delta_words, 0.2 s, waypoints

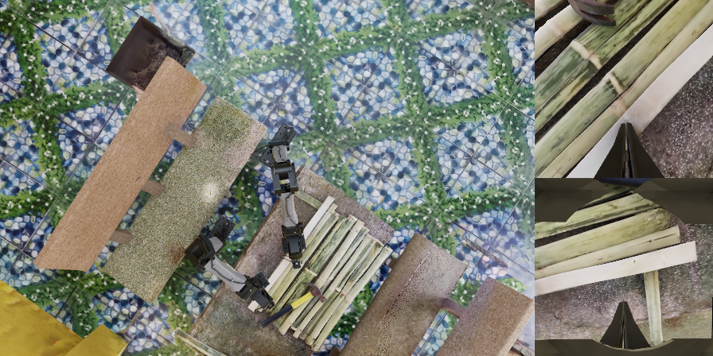R -68 1916 -469, 16 97 -16, -78 3 -63, 1. L 88 1966 -330, 8 85 -53, -99 0 -14, 3. Camera 2012, -2 100 0, 100 2 0

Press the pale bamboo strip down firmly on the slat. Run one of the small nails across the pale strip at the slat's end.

R away 20 tipnear 4 cw 2 tipright 2 close 1 L up 5 tipaway 1 close 1
